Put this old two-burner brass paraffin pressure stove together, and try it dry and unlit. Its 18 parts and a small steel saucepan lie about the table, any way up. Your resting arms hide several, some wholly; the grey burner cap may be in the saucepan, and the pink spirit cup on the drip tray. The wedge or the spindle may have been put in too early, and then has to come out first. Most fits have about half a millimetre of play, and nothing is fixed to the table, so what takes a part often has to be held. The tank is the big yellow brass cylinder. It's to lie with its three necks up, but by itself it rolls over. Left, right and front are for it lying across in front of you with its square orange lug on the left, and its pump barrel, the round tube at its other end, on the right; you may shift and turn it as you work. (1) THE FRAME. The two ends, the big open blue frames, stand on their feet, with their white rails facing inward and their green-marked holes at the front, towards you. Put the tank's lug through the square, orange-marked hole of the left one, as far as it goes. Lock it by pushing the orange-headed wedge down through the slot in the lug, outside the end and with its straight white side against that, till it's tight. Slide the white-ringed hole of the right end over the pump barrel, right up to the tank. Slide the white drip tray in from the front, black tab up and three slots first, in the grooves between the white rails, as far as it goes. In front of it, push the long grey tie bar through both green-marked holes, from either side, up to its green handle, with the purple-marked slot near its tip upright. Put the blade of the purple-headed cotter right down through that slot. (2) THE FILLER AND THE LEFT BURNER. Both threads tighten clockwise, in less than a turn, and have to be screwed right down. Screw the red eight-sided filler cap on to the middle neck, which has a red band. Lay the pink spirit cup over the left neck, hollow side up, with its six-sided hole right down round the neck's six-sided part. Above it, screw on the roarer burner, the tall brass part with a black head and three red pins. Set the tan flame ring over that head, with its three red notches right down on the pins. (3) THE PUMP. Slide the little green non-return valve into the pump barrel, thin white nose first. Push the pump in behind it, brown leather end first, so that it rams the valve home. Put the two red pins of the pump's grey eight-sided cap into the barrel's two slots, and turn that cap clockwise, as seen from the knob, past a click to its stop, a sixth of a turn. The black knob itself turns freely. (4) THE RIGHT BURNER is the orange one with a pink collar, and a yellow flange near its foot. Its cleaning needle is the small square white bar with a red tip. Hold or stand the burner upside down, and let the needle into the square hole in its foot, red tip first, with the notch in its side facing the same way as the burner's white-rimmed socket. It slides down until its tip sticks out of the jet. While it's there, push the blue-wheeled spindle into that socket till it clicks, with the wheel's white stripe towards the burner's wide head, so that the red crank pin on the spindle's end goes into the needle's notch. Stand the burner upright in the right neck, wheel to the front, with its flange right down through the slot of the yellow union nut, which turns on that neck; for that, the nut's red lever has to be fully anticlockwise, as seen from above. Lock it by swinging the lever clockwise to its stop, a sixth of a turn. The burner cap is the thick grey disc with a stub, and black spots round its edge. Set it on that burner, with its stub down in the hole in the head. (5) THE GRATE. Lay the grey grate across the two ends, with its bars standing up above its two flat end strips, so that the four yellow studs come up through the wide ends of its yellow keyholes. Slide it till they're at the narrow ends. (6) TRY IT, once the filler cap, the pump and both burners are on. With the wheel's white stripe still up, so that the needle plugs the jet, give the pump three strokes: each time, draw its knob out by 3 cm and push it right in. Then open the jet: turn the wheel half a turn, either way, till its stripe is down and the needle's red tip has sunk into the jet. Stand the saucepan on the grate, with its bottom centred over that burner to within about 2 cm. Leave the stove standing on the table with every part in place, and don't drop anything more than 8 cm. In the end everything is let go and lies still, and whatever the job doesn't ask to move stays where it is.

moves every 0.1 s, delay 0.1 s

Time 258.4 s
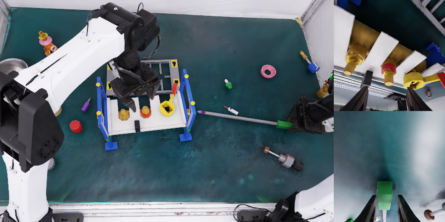C563 R609681328476597502485499401032 L494652330519596481578497563052

R497506503
R497505503
R497504503
R497503502
R497502502
